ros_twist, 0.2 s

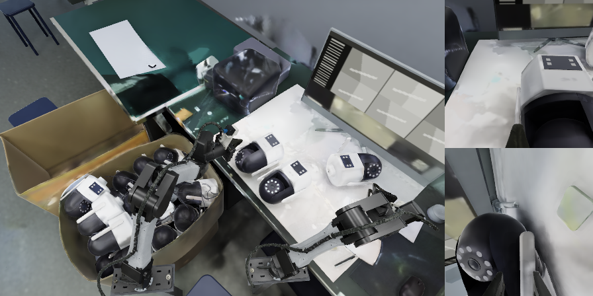R 249 -647 58, 89 -23 -40, -32 30 -90, 28. L 462 -146 130, 47 -86 -22, -88 -48 1, 0. Camera -126 -44 981, 55 -3 -83, -7 -100 -1

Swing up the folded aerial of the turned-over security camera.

right_twist: {linear: {x: -0.012, y: 0.023, z: -0.043}, angular: {x: -0.01, y: 0.11, z: -0.49}}
right_gripper: {position: 0.028}
left_twist: {linear: {x: 0.000, y: 0.000, z: 0.000}, angular: {x: 0.00, y: 0.00, z: 0.00}}
left_gripper: {position: 0.000}
